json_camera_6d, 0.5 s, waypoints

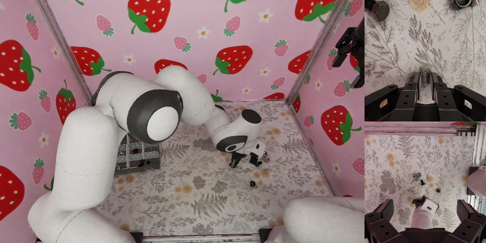R 437 -125 544, 3 64 76, 3 76 -65, 85. L 240 192 930, 2 64 77, -52 66 -54, 14. Camera 866, -2 -64 -77
{"right": {"position": [0.437, -0.125, 0.544], "rotation": [0.999, -0.043, 0.000, 0.033, 0.763, -0.645], "gripper": 0.085}, "left": {"position": [0.240, 0.192, 0.930], "rotation": [0.857, 0.383, -0.346, -0.515, 0.664, -0.542], "gripper": 0.014}}

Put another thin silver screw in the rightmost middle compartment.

{"right": {"position": [0.437, -0.125, 0.543], "rotation": [0.999, -0.043, 0.000, 0.033, 0.764, -0.644], "gripper": 0.085}, "left": {"position": [0.240, 0.193, 0.933], "rotation": [0.857, 0.383, -0.344, -0.514, 0.666, -0.541], "gripper": 0.000}}
